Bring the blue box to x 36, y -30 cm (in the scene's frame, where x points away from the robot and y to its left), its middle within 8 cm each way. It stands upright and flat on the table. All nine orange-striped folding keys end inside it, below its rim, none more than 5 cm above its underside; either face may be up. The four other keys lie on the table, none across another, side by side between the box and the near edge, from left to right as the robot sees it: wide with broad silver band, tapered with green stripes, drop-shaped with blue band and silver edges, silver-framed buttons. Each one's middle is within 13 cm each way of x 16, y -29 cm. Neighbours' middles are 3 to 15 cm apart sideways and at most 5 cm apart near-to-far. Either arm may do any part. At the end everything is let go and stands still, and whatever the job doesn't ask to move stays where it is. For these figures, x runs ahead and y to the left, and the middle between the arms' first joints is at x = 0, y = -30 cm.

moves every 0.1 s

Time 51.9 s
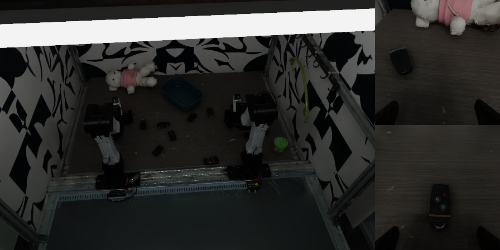C549 R564779518497555583600496506093 L409771509487547587599498515092

R500496495496500500500 L513508494492508498500
R501491491492500499500 L526516487484516496500
R492487481490492501500 L550514479474532495500
R482484475490484503500 L568506476468545496500
R467493449483468503500 L578502472463554503484
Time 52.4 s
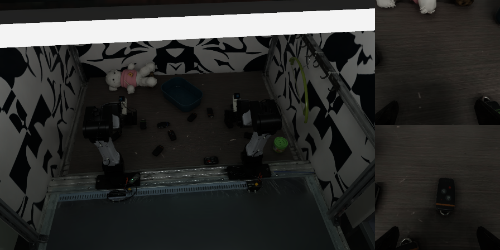C549 R562775512490562578599498515093 L422773507512565575599496488089

R458502425476456501500 L579506464458558509484
R457505408472449495492 L577513455456560519478
R458508399469446489492 L571518449456561525486
R463508396470444482486 L565517449461561531490
R466508393471442477491 L556512453468559535500
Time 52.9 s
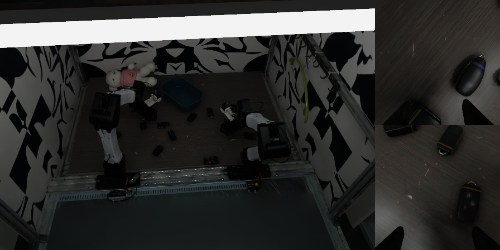C549 R548774483463582543574499567080 L455772502530592523564499423062

R468505397477442474487 L543507468481547528500
R472501404483444472492 L531503481490536520500
R473498414490447472495 L510502486494521512500
R473495423495451474500 L497502491495511508500
R479495442497465480500 L493502491496505505500
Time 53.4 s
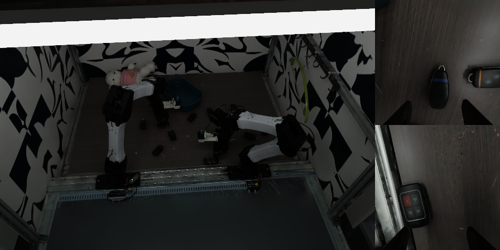C549 R531774446474597501500499600069 L468773498518598506531501405062

R484495460498478486500 L494502493496503504500
R495496482499493492500 L496501495497502503500
R499494493500499497500 L496501495497501502500
R502494499 L497501496497501502500
R502494500 L498501498
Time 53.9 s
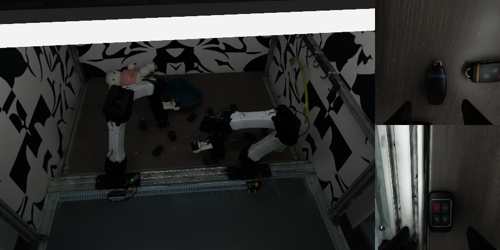C549 R528774439484599497487501599069 L467773497515599504530499404062

R502494499
R501494499
R501495499
R500496499
R500498499
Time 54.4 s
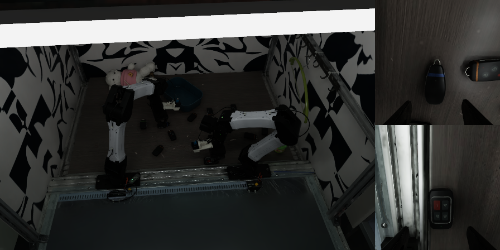C549 R528773439484599497488501599069 L467773497515599503529498404062

hold
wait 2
R494502504501500501500
R489505507501499502500
R488510507
R490515507501499503500
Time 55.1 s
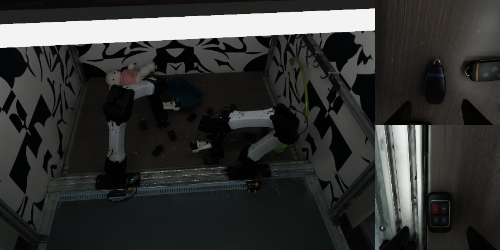C549 R527774440484599497488501599069 L467773497515599503529498404062

R492522505502499503500
R496530503
R503531500500499499500
R506527499499499497500
R504517500
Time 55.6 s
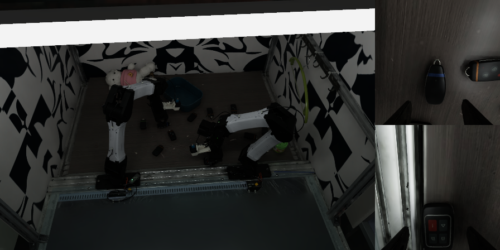C549 R526781440484599497488501599069 L467773497515599503529498404062

R503512500
R503509500
R504509500
R505509499
R506509499
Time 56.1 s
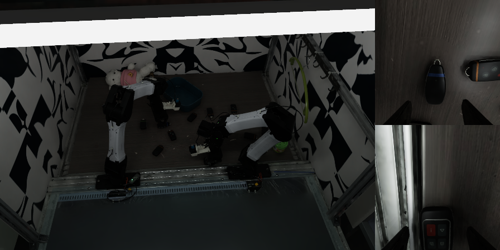C549 R526782440484599497488501599069 L467773497515599503529498404062

R505508499
R503504500
hold
hold
hold
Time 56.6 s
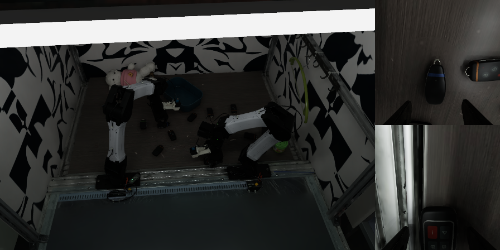C549 R527784440485599497486501599069 L467773497515599503529498404062

hold
hold
hold
R501500499500501500460 L500506502501504499500
R501500499500501500460 L500513504502509498500
R500500499500501500460 L500523504502508498500
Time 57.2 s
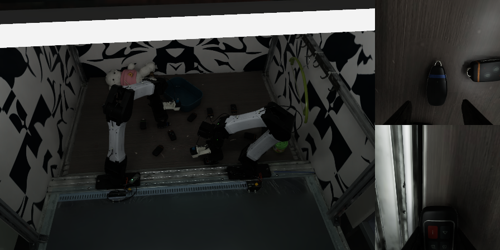C549 R527784440485599497486501599040 L467774498515599504526500403062

R500500500500501500462 L500533503502506499500
R505490498499500498462 L498533498499503500500
R509480495498500496462 L498528496498502500500
R504469500499505498490 L499516497
R493460507501510502490 L499510498
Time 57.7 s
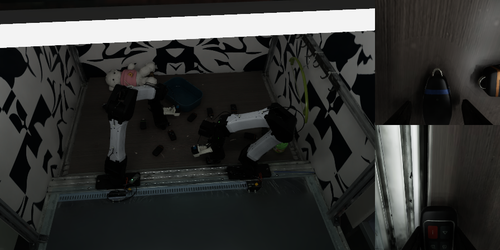C549 R529781439488599496487503599040 L467783497514599502523499403062

R484468517503527503490 L499506497
R482480524504541503490 L498506497
R483491528503555501490 L498506496
R482495531502564501490 L498506495
R478493533503569502490 L498505496
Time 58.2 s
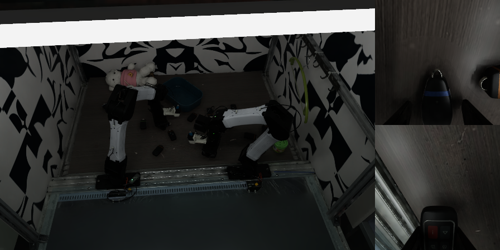C549 R525775445489599505531499595040 L467783497515599503523499403062

R475491534504572504490 L499503498
R474490535504573505490
R473491535504573506490
R475501531504564506490
R478510527504554506490
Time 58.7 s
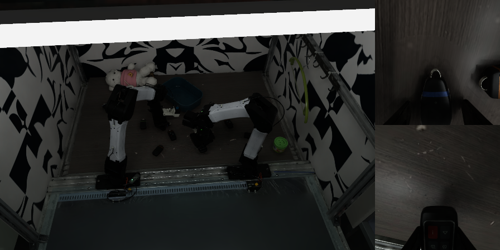C549 R515776456498599513594498535040 L466784497515599502522498402062

R486516518503537504490
R491516513503524504490
R493509510503513503490
R497506507503507502490
R499506506502504500490
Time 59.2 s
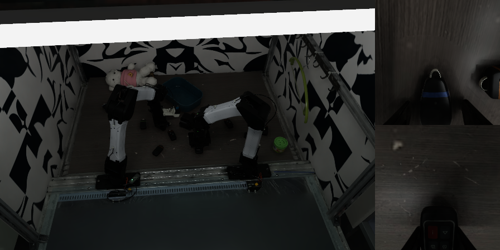C549 R513781458498599514599500512040 L466784497515599502522498402062

R501507505502503499490
R501506505502503498490
R502505504502502498490
R502503504502502498528
R502502504502501499528
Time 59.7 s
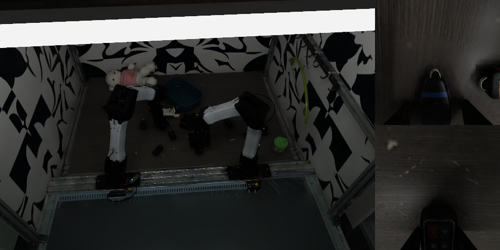C549 R513782458499599514599500510053 L466784497515599502522498402062

R501502504502501499525
R502502504
R502501504
R502501503
R501501502
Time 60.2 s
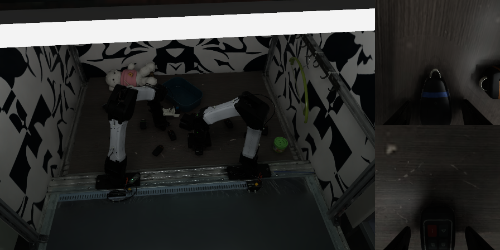C549 R513783459499599516600499510066 L466784497515599502522498402062

hold
hold
hold
hold
R505486497499500497500 L500500500500500500460
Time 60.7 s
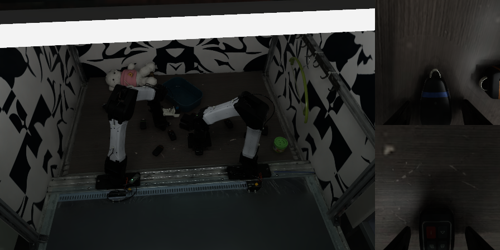C549 R513783459500599516600499509066 L466784497515599502522498402052

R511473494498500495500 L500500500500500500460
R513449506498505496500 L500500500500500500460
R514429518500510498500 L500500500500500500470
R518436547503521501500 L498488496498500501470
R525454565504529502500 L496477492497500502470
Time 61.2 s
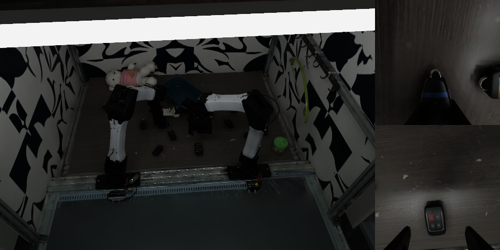C549 R515765470501598517600500494066 L466784496515599500522497403031

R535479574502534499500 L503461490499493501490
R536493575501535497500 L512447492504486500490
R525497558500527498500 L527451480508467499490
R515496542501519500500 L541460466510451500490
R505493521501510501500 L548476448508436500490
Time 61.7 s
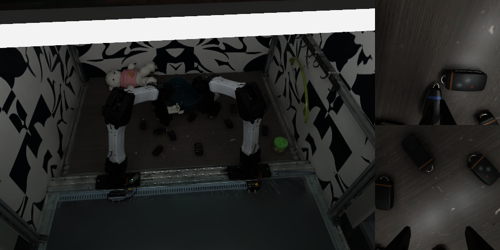C549 R527763497510598516589498454066 L475772486512599505547499412005

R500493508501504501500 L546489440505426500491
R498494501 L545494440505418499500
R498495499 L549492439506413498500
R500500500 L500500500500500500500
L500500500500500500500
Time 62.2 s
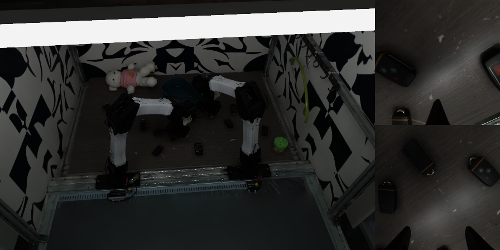C549 R527763498510598517588499452066 L488773468505599509583500445000

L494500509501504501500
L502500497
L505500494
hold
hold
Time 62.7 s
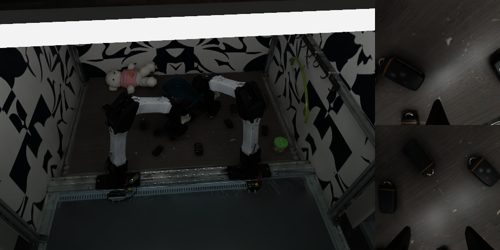C549 R527763498510598517588499452066 L487773469505600508582501443000

hold
hold
L494498505501505500500
L489498509501511499500
L472498519501526497530
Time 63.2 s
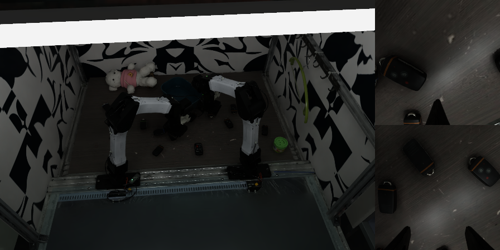C549 R527763498510598517588499452066 L485775469504600507579501439005

L460495528501539494530
L452490536502549492540
L453486538504556491532
L466487531505551492522
L477490522505543495506
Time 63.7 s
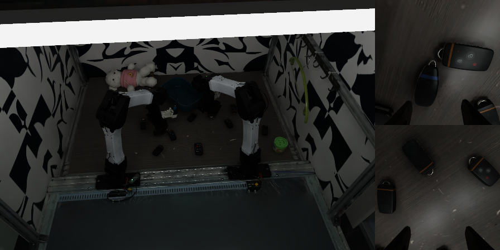C549 R528763498510598516588499452066 L463775483510600502546498411061

L493490512505530495500
L503490507504520495500
L506490505503512495500
L506490505502507496500
L505490505502505496500
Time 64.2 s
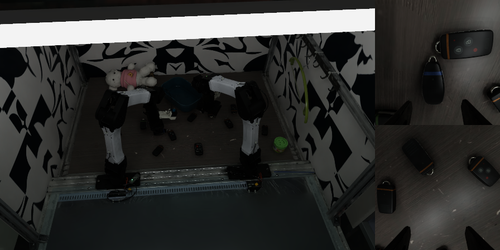C549 R528763498510598516588499452066 L462775484511599502527499404061

L505490505502503496500
L504492504502502496500
L502494502501501497500
L501495502
L501495502
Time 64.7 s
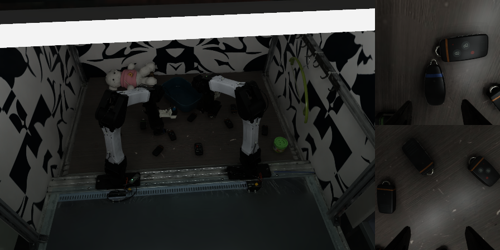C549 R528763498511598516588499452066 L463774485514599502524499403061

L501496501
L501497501
hold
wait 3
L499507502501497500500
L498513504501495499500
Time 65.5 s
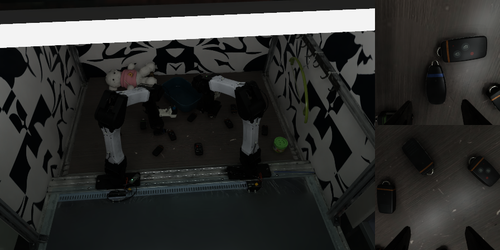C549 R528763498511598516588499452066 L463773485515599503524500403061

L498524503501495499500
L498534502501496500500
L497534498499497501500
L497532496497498501500
L497525497497498502500
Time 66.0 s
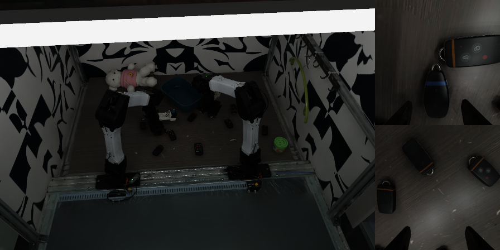C549 R528763498511598516588499452066 L463780485516599505527500404061

L497519497497499502500
L497515497497498501500
L497514497497499501500
L497514496497499502500
L497514496497499502500
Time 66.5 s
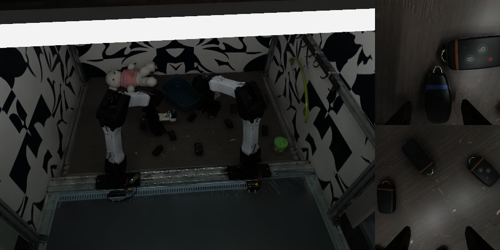C549 R528763498511598516588499452066 L463781485516599505527500404061

L497513495497499502500
L498508497
L499503499
hold
hold
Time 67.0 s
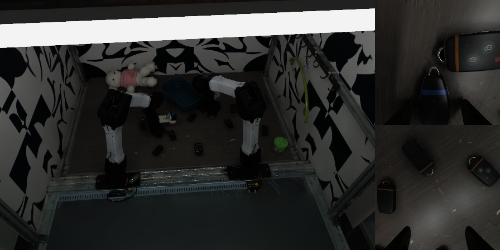C549 R528763498510598516588499452066 L462784484515599502528498404061

hold
hold
L499500500500500500460
L499500500500500500460
L499500500500500500460
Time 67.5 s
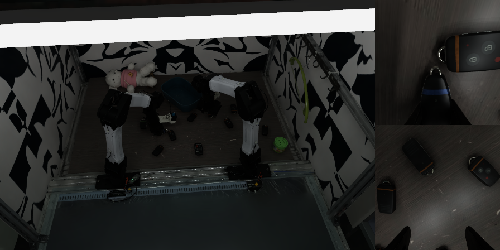C549 R528763498510598516588499452066 L462784484515599502528498404031

L499500500500500500470
L497489495498500501470
L495478491496500502470
L503462491498494502490
L511447493502487501490
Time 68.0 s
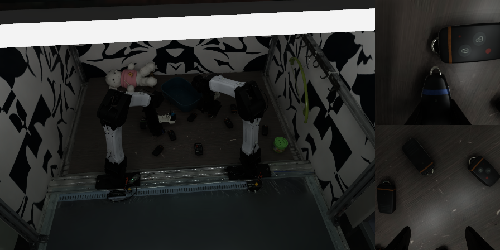C549 R528763498510598516588499452066 L461781482512599499531495405031

L529452488507469500490
L544465477509454500490
L553482462506439500490
L553491456504429500490
L552495455503422499490
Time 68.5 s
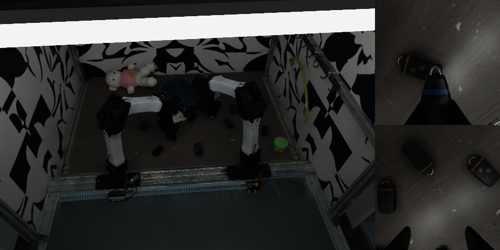C549 R528763498510598516588499452066 L479772471509599509567501425031

L556496456503416498490
L557509464503423496490
L555521468503430494490
L536526478503447496490
L518524491503464497490
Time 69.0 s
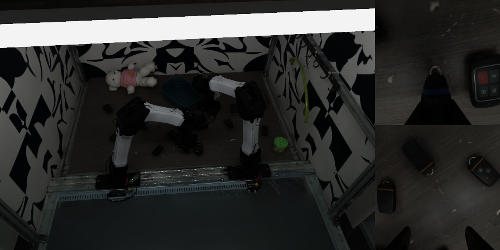C549 R528763498510598516588499452066 L498780454499599512600502492031

L505510503504479497490
L501502508504488498490
L499502506504493500490
L498503506503496501490
L497504505503498501490
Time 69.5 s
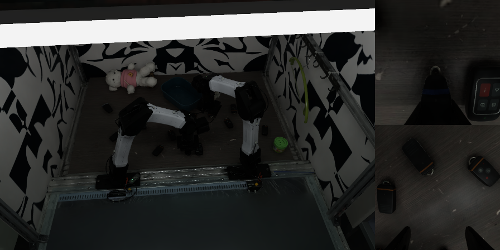C549 R528763498510598516588499452066 L500782454500599513600499506031

L496504504502499502490
L496502504502499502517
L497500504503499502517
L498500504503499502515
L497500504502499502500
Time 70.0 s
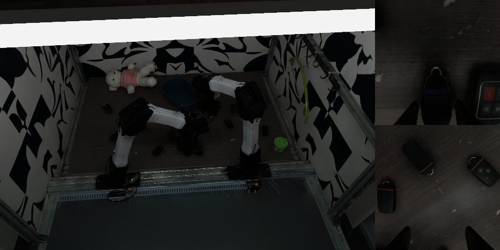C549 R528763498510598516588499452066 L499783454499599514600500507046

L498500503
L498500502
hold
hold
hold
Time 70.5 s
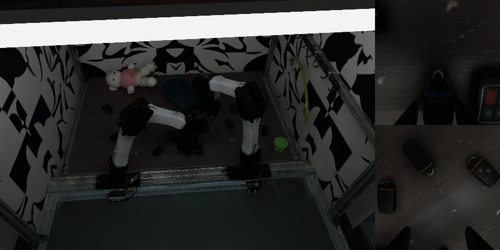C549 R528763498510598516588499452066 L499783455498599515600501507046

hold
hold
hold
L502499500
L502499500
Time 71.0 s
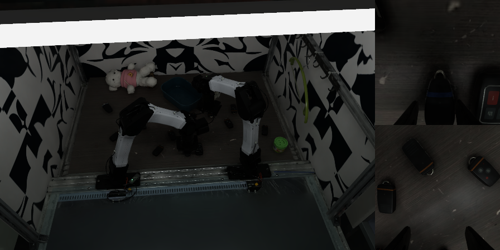C549 R528763498510598516588499452066 L498783455497599515600502507046

hold
hold
hold
L497489498500500501500
L493479496499500503500
L489460501
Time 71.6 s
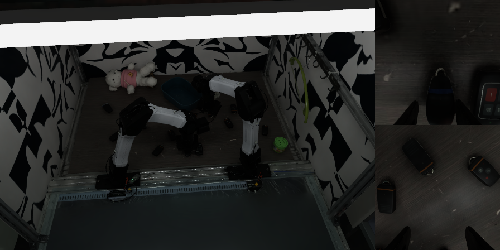C549 R528763498510598516588499452066 L498781455495599514600504507046

L486445506
L472450521501500497500
L458462533502501495500
L441481540501502497506
L434494542500504499506
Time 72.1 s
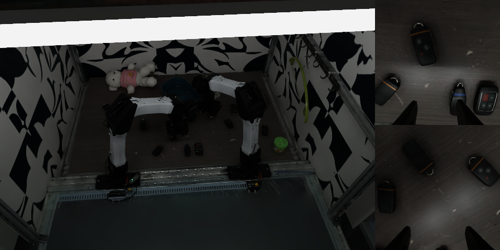C549 R528763498510598516588499452066 L483767468497599515599501515050

L436498541499507499509
L440497543500509498506
R495500504502501498500 L443495545502510496509
R489499508505502496500 L444496547503510496506
R472506519512504491500 L446505545504510496500
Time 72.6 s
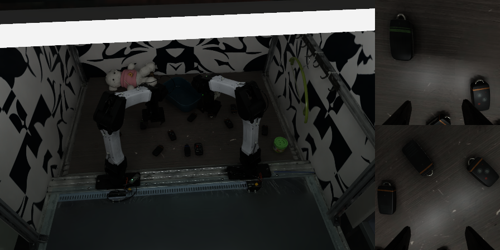C549 R527762498512598518587498452066 L454768487495599513598502518062

R456512530519506488500 L448514544504511497500
R443525532521508486495 L463517532502511498500
R441532532521510487495 L475517520500511499500
R453525526517510492500 L492511509500510499500
R465515520513509496500 L502504505501508498500
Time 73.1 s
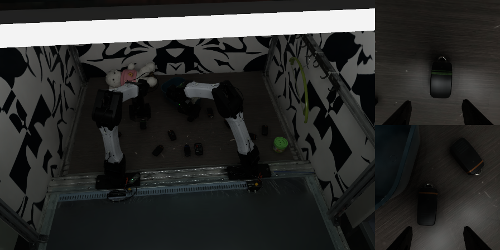C549 R505772506526590535585496448062 L439772497496599513599503513062

R483505512509507498500 L506502503502506497500
R493500508506505498500 L505502502501504497500
R500503504504504497500 L505502502501504497500
R501505503502502496500 L505502502501503498500
R500506503502502497500 L504502502501502498500
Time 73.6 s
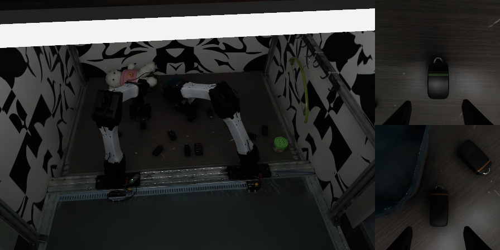C549 R503771508527588539583499444062 L439772497498599514600501510062

R499506503501501497500 L502502501
R499506502 L501502499
R498504501
hold
R498499500
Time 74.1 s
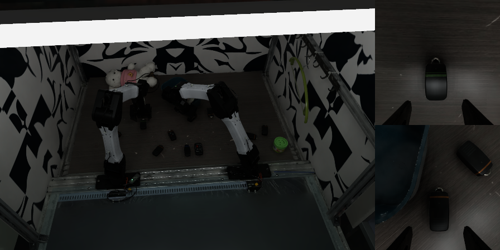C549 R503773509530587539582498443062 L440773497499599514600500509062

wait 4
R502503502501501501500
R504506504
R504511504
R505517503501501501500
R503524502
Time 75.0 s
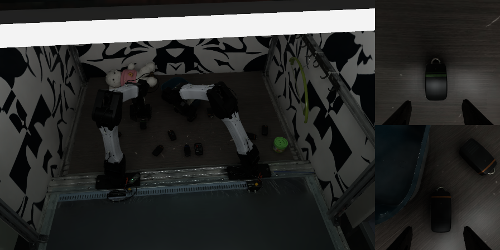C549 R503775509529587540582499443062 L440773497499599514600500509062

R503529502
R504527502
R506524500499501499500
R505515501
R504509501
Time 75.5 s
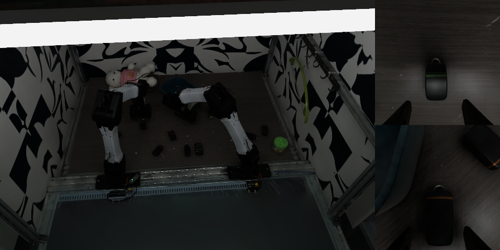C549 R503782509530587539582498443062 L440773497499599514600500509062

R504506501
R505505501
R505505500
R505505500
R505504500
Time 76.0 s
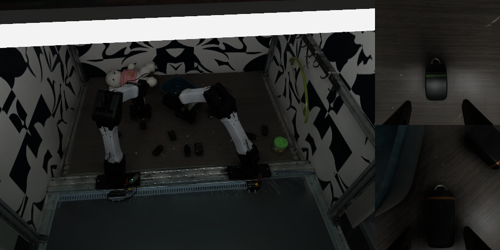C549 R503783509529587539582498443062 L440773497499599514600500509062

R504503501
R503501501
hold
hold
hold
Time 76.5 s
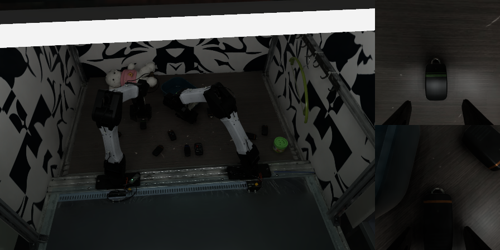C549 R504784509530587539582498442062 L440773497499599514600500509062

hold
R500499500500499500460
R499499500500499500460
R499499500500500500460
R499499500500500500470
